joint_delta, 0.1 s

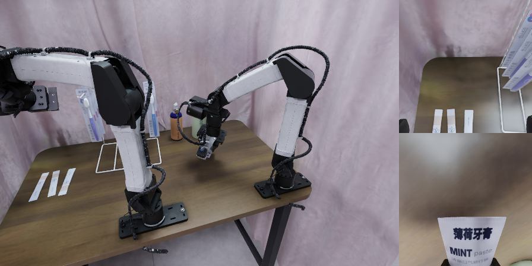R joints 47 89 57 -48 11 -93, 226 -35 62, 26 -1 -97, 63 76 16, 29. L joints 63 91 96 -60 47 49, 279 507 300, 83 1 -56, 0 -100 -2, 94. Camera -458 237 559, 82 -27 -50, -32 -95 0

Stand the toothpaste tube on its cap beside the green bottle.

R425437451595417529495
